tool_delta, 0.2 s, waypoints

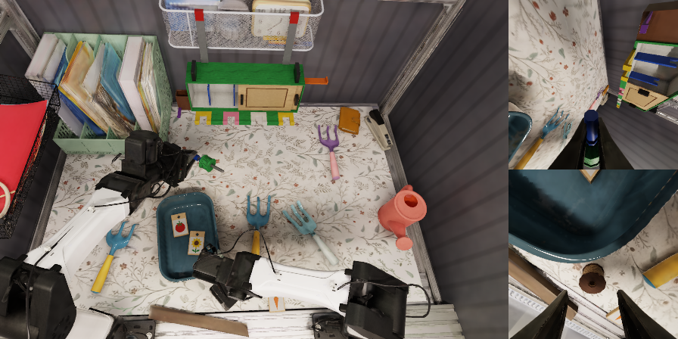R -10 856 95, -10 100 2, 72 5 69, 63. L -132 716 409, 51 57 64, 21 -81 55, 16. Camera 908, 5 89 46, 100 -5 0

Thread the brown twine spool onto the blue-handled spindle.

R503500517497496493501 L500500500500499500484
